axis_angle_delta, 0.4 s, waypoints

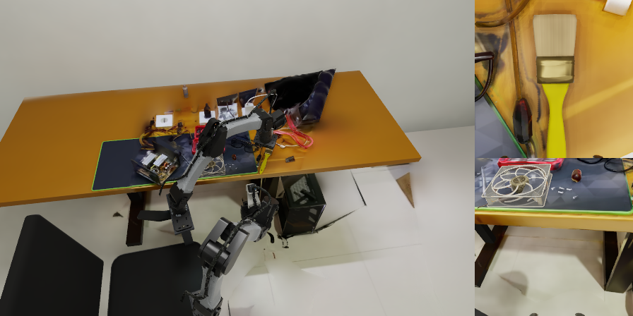R 279 130 97, -1 91 -41, 99 -4 -10, 24. L 474 383 94, 18 20 -96, 77 -63 1, 49. Camera 24 -494 1152, 21 62 -76, 94 -33 0

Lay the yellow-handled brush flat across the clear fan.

right position: -0.3 -0.7 3.0; rotation: 0.70 -0.67 0.25 7.0; gripper: 2.4
left rotation: -0.69 0.51 0.52 0.1; gripper: 5.0
